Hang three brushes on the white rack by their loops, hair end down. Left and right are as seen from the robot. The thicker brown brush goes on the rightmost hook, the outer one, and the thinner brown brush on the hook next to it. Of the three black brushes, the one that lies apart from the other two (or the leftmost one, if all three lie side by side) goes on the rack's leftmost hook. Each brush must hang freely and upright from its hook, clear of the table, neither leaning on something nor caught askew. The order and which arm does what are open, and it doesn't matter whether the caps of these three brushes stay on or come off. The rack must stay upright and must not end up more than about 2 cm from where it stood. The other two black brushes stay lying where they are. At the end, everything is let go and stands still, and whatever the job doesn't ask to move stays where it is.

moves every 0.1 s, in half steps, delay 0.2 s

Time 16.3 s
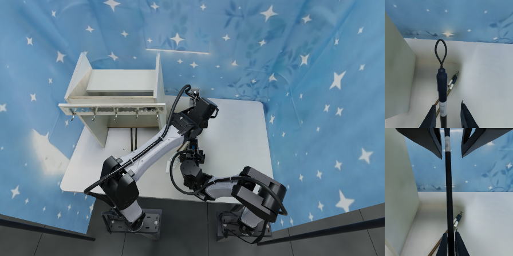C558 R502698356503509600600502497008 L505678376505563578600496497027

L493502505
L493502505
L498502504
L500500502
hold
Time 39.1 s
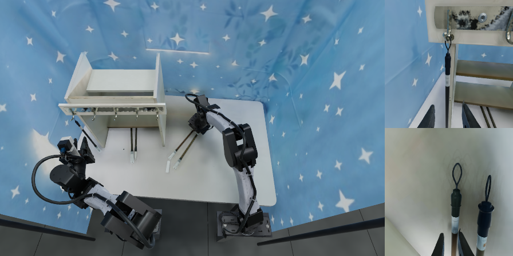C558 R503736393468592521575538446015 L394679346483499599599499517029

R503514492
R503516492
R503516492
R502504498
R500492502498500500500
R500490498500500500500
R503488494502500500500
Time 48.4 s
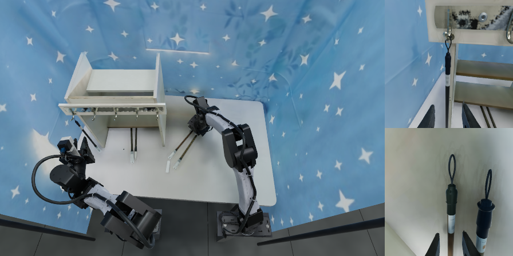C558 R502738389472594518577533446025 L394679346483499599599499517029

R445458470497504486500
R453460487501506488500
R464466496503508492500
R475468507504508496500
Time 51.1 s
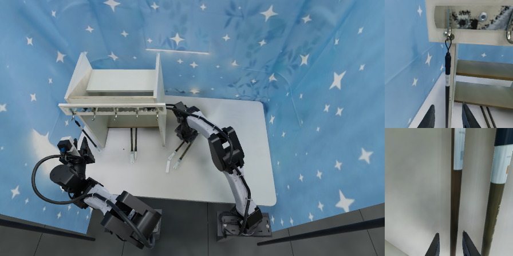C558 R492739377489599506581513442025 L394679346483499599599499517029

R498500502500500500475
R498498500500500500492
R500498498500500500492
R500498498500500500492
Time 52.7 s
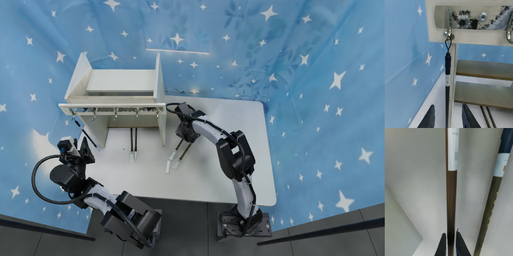C558 R492726375476593527588532465010 L394679346483499599599499517029

R512422463544460502492
R514424463544460502492
R514426463546460503492
R514430461546460503492
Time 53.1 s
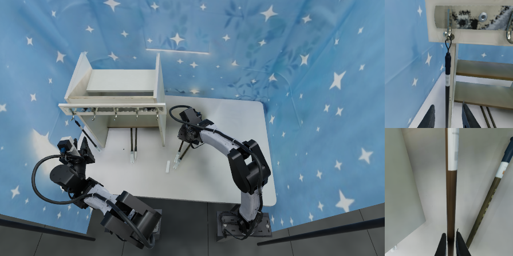C558 R493720371468586539591540486010 L394679346483499599599499517029

R512432459546460503492 L521498490500508498500
R510434457544458502492 L542498480500516496500
R506440458540462502492 L571494479502524496500
R506444460536464504492 L592492483502532496500
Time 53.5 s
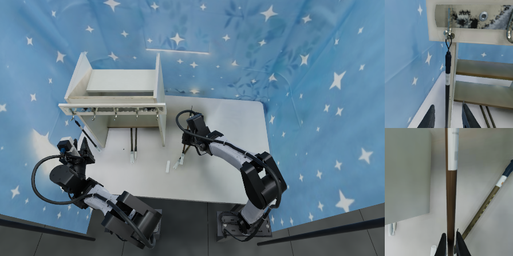C558 R495714367459575552590542510010 L395680344484499599599498516029

R506448464534468503492 L600492488501534494500
R506450464532468503492 L603492492501536492500
R505448466534470503492 L605492497503536494500
R507448467534470505492 L606496501503536492500
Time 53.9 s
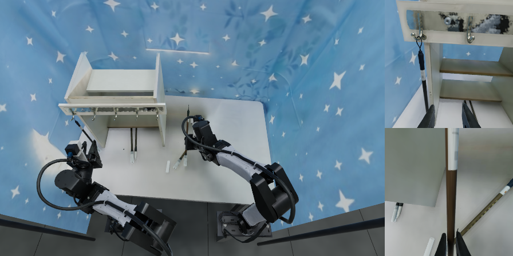C558 R496710363450566556587539530010 L408678341497499600600496503029

R507458473524478504492 L574500502501526492500
R509458473524478504492 L572500501499524492500
R509456473528478505492 L580500502499526490500
R511452469532474505492 L596494502501530494500
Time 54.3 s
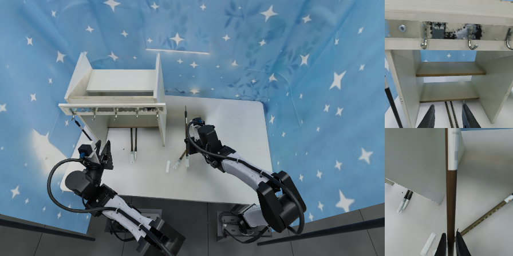C558 R496706359443558558582535546010 L423676341513497599599495487029

R509458475526480505492 L564498501501520494500
R509460473526478505492 L560498500501518494500
R509460471528478505492 L568498501499520492500
R511456467532474505492 L587496499499524492500
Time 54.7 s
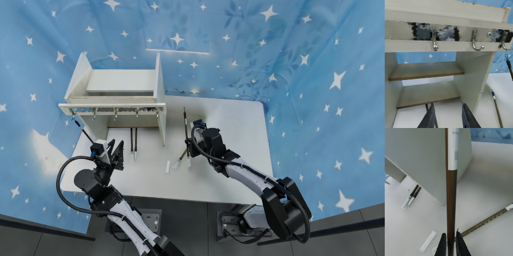C558 R496703357437551558577532555010 L434675341525496597596494474029

R509460473526480505492 L556496500499514494500
R509462471526478505492 L552494499501512494500
R509460469528478505492 L562492500501516492500
R510456465532474505492 L581488496501522492500
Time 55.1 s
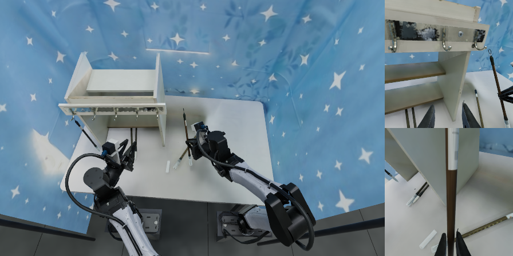C558 R497701355431544558571526565010 L446675341538496593592491462029

R507462471526480505492 L550494499499512494500
R507464469526478505492 L546492501499510494500
R508464465530476505492 L558488500499512494500
R510460461534474505492 L579486496499520494500
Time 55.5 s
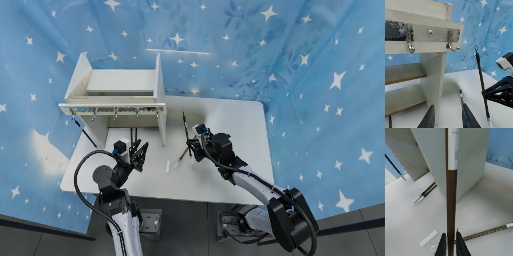C558 R498698353426537556565520573010 L458674341549495587586489451029

R507466467526480505492 L548484499501510494500
R507466467526478503492 L544480504501506494500
R508464465530478505492 L558478506501510494500
R508462463532476505492 L570476503501516494500
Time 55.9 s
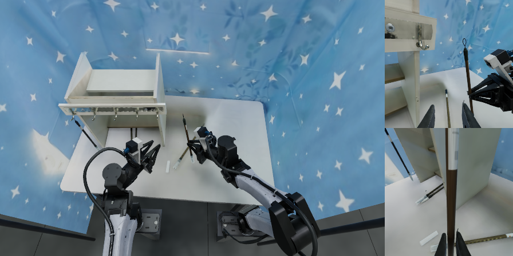C558 R499695350420528552557511581010 L471674339561496579578486439029

R506468464526480503492 L546474505503508494500
R505476470518484502492 L535470508505504494500
R506478477514490501492 L535466510505506494500
R508480481510492503492 L537470508503508494500
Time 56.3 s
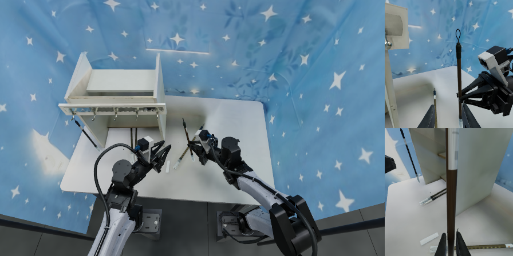C558 R499693347416523548551505586010 L481675340568496574572485433029

R508482483510494503492 L533470507503506494500
R508482485510496503492 L528470505505506494500
R508482485508496503492 L524468504505504494500
R505484488508498503492 L522470502505504494500
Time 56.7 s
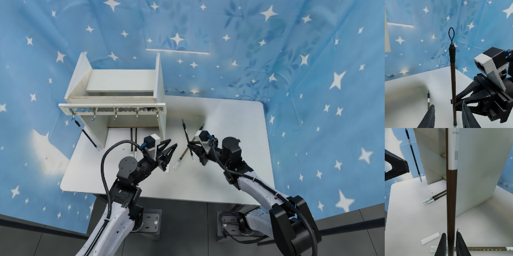C558 R499692347415522547549504587010 L486674341570496571570484430029

R503492492 L522468500505506494500
R502500496 L520466502505506494500
L520466502505506494500
L516468500505504494500
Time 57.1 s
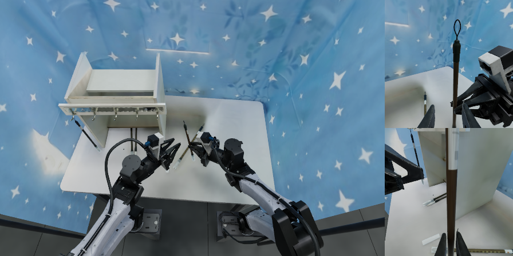C558 R499690345414520547548502588010 L488674341572497569568483429030

L510470497507504495500
L506468497507502495500
L506470497507502495500
L506472497505502494500
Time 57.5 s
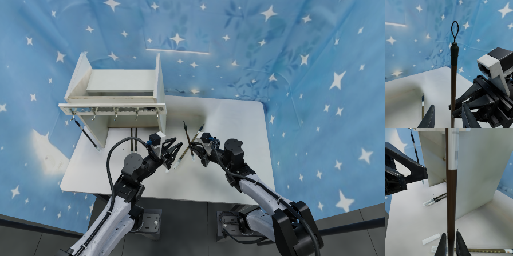C558 R500690345414519547548502588010 L490674342573496568567483428030

L506472497505502494500
L504476498505502494500
L502484500
L502494500
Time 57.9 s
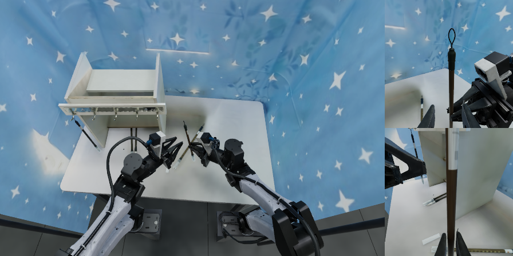C558 R500690345414519547548502588010 L490671341573493568566484427030

hold
hold
hold
hold
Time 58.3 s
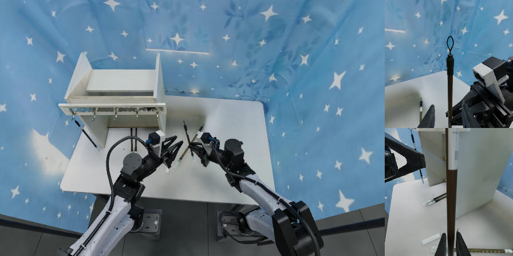C558 R500690345414519547548501588010 L490670341573493568566483427030

L515506510
L526510517
L522518518
L516514520
L512502519
L512500519
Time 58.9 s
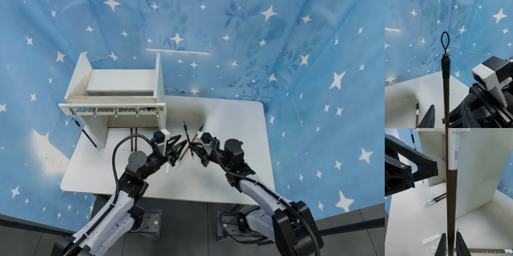C558 R500690345414519547548501588010 L495672344575492566564483425030

L509500515
L507498513
L509498513
L509498513
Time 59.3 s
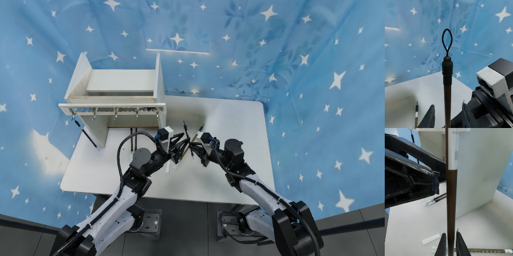C558 R500690345414519547548501588010 L497672346574494567565482426030

L507498513
L503498508
L500498504
hold
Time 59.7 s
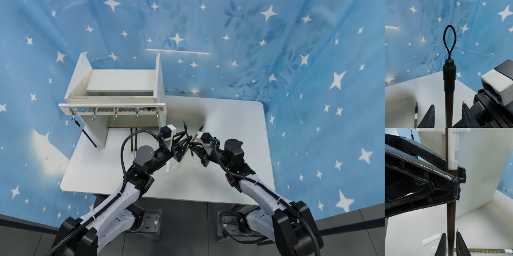C558 R500690345414519547548501588010 L499673348574494567565482426030

hold
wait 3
L500498500500498500470
L500498500500500500470
L498498500500500500491
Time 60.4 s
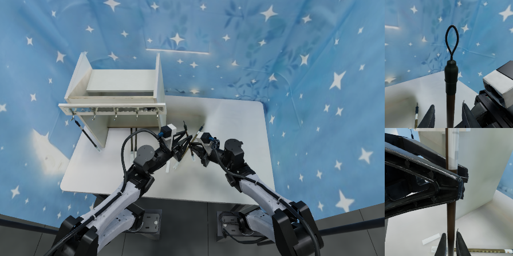C558 R500690345414519547548501588010 L499672348574494567565482426009

L496498502500498500492
L498498500500498500492
hold
R500500500498500500521
R500500500498500500521
R500500500500500500516
hold
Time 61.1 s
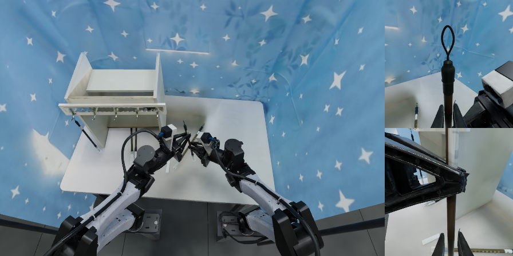C558 R500690345414519547548501588029 L499672348573493568566482427009

L502504500
L502504500
R513500491 L502504498
R528500485 L502504498
R543502474 L486506499500494502492
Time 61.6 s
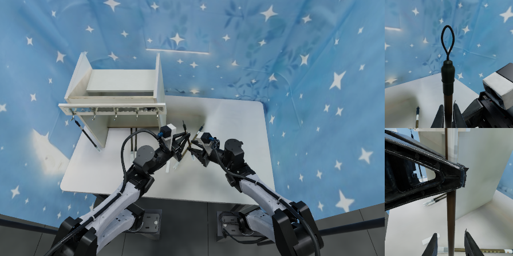C558 R501689345414519548549501587030 L499672349573493568567482427009

R546506464 L468508497500486504492
R526512479492498497500 L440510496501472506492
R503518492484502496500 L418516496503462508492
R494520503484504496500 L427526503503464508492
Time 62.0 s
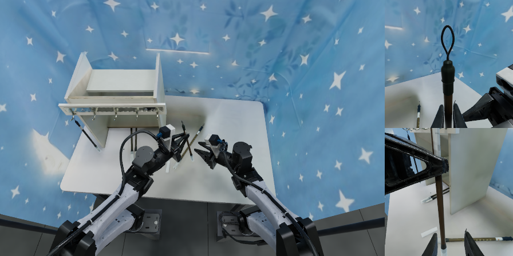C558 R508689342416520551552502585030 L496671347570494571569483430009

R492518517480514496500 L423536506501460510492
R487520527472520495500 L415542505499456512492
R489512529476518498500 L425544506497462512492
R490504537478524498500 L421534506499460510492
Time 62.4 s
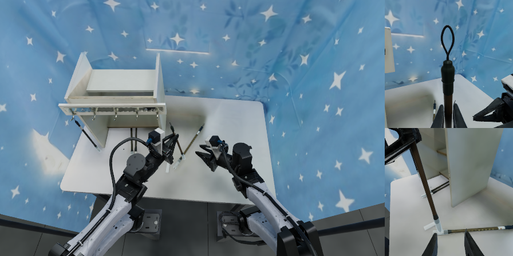C558 R508696342419529551556511582030 L484672346556494582581486444009

R488508539474526497500 L413538505499456512492
R489506533478522498500 L427540505497464512492
R490506535476526498500 L423538506497460512492
R490510537472528497500 L415540505495456514492
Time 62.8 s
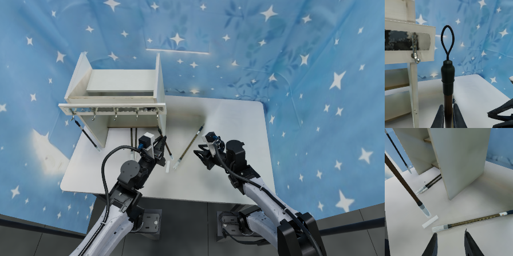C558 R507699346427540555566520572030 L472672345538494592592490461009

R489504533478522500500 L429538505497464512492
R488506537476526500500 L425536508497460512492
R486512537472528497500 L419542510495456514492
R484518541466532497500 L421544526493452513492
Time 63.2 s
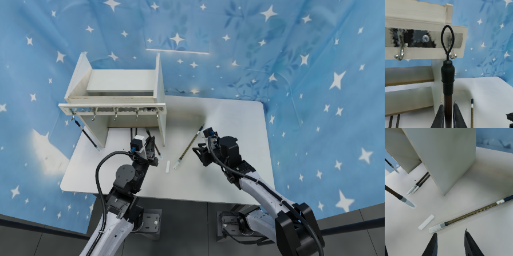C558 R506702349434549557574527562030 L462673345523494597597494477009

R485518545466536497500 L431542543491452513492
R483518545466536497500 L456542538491464511492
R483518545466538497500 L470544521489476509492
R483520545468538497500 L479530504493486505492
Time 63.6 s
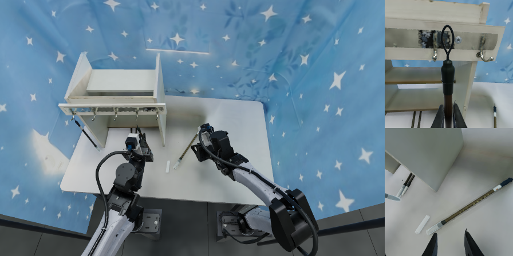C558 R505708354446564555583534543030 L453675351502496600600498498009

R481520544468538497500 L488526501495492506492
R482522542468538497500 L492526501496496504492
R480522542468538497500 L496526502496498504492
R480522540468538497500 L498522500
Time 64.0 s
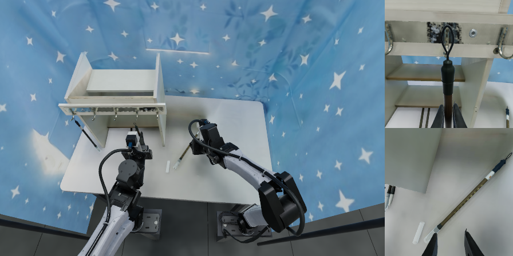C558 R503713359459577549591536520030 L451676351497496600600499503009

R478524540468538497500 L498514500
R478526538468536497500 L498506500
R476528538468536497500 L498502500
R476528536468536497500
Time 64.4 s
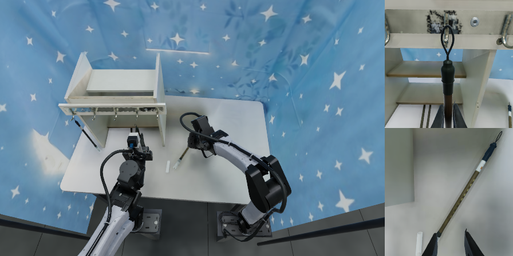C558 R502719365472589537594532492030 L451679351497498600600500503009

R476528536470536497500
R481520526482528498500
R483520524484526498500
R486520519480524496500
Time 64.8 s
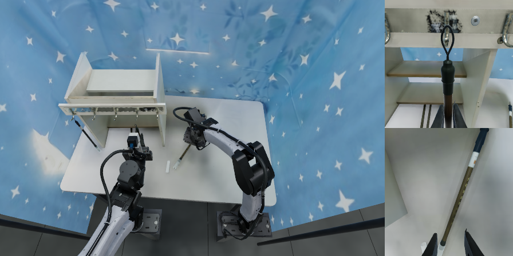C558 R500723368479594526593528474030 L451679351497498600600500503009

R486522521480522496500
R488520517488518499500
R488518515488516499500
R489518511486516499500
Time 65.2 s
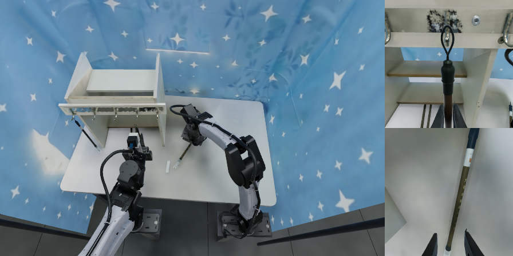C558 R499726370484597518590521462030 L451679351496498600600500504009

R487522513484516498500
R487524509484516498500
R487522509486514499500
R489514509492510501500
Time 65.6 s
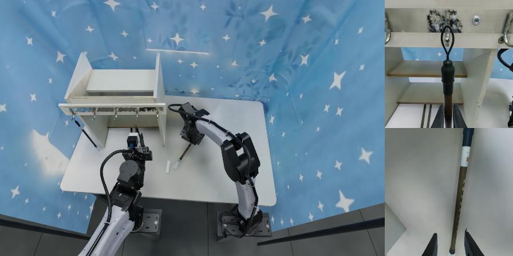C558 R498728370487598513588517455030 L451679351496498600600500504009

R491510509496506502500
R491508507
R493508507
R493508505
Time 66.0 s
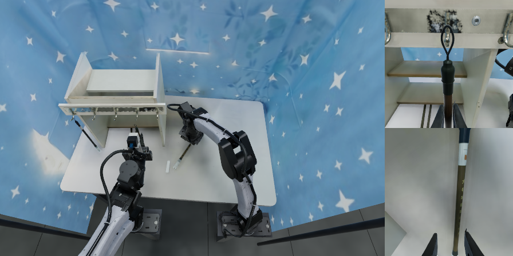C558 R498729371488599511586516451030 L451679351496498600600500504009

R493508505
R496508504
R496506502
hold
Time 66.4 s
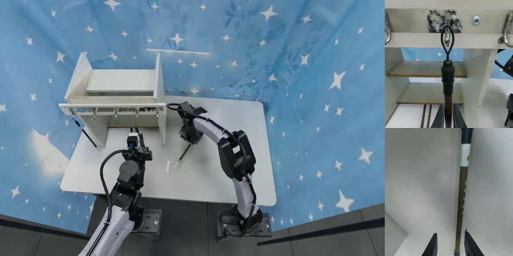C558 R497729371488599510586516451030 L451679351496498600600500504009

hold
hold
hold
hold
